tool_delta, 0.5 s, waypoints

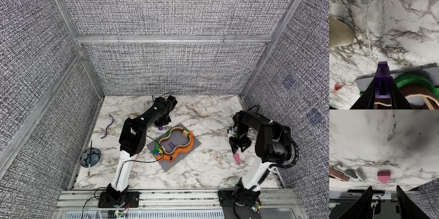R 434 831 369, 7 92 -38, 98 0 18, 49. L -32 796 532, -17 97 16, 92 10 39, 26. Camera 880, 0 77 64, 100 0 0

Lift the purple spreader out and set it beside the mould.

R500500500500500500501 L526499520487506511474
